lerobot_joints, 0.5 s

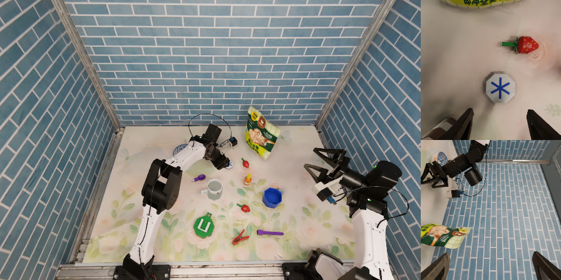R joints -31 56 44 6 -82 -99, 279 -276 333, 63 78 -2, -2 3 100, 91. L joints -29 132 108 -38 18 29, 461 -9 63, 24 -48 -84, -89 -46 1, 65. Camera -112 71 916, 63 -2 -77, -2 -100 1
{"right_j1.pos": -31.0, "right_j2.pos": 56.3, "right_j3.pos": 43.7, "right_j4.pos": 5.9, "right_j5.pos": -82.0, "right_j6.pos": -99.1, "right_grip.pos": 100, "left_j1.pos": -28.8, "left_j2.pos": 132.4, "left_j3.pos": 108.3, "left_j4.pos": -38.0, "left_j5.pos": 17.6, "left_j6.pos": 29.0, "left_grip.pos": 71}

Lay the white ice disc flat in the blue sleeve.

{"right_j1.pos": -31.0, "right_j2.pos": 56.3, "right_j3.pos": 43.7, "right_j4.pos": 5.9, "right_j5.pos": -82.0, "right_j6.pos": -99.1, "right_grip.pos": 100, "left_j1.pos": -29.6, "left_j2.pos": 135.5, "left_j3.pos": 109.5, "left_j4.pos": -36.3, "left_j5.pos": 17.5, "left_j6.pos": 28.5, "left_grip.pos": 72}
